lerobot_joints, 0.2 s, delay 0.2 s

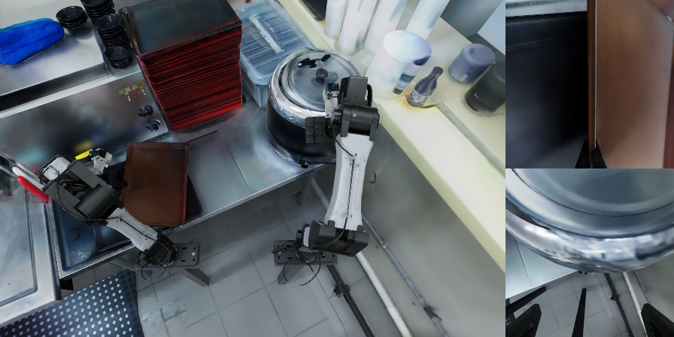R joints -12 76 99 -84 -6 -12, 274 -269 324, 50 1 -87, 3 -100 0, 95. L joints 53 105 69 -66 33 49, 240 396 75, 33 -47 -82, 4 -86 51, 2. Camera -188 -48 992, 46 -1 -89, -3 -100 0
{"right_j1.pos": -11.7, "right_j2.pos": 75.6, "right_j3.pos": 98.7, "right_j4.pos": -83.7, "right_j5.pos": -6.0, "right_j6.pos": -12.0, "right_grip.pos": 100, "left_j1.pos": 53.2, "left_j2.pos": 105.1, "left_j3.pos": 68.8, "left_j4.pos": -65.7, "left_j5.pos": 33.1, "left_j6.pos": 49.0, "left_grip.pos": 3}

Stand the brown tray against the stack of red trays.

{"right_j1.pos": -11.7, "right_j2.pos": 75.6, "right_j3.pos": 98.7, "right_j4.pos": -83.7, "right_j5.pos": -6.0, "right_j6.pos": -12.0, "right_grip.pos": 100, "left_j1.pos": 53.3, "left_j2.pos": 83.0, "left_j3.pos": 62.2, "left_j4.pos": -68.0, "left_j5.pos": 43.8, "left_j6.pos": 57.3, "left_grip.pos": 0}
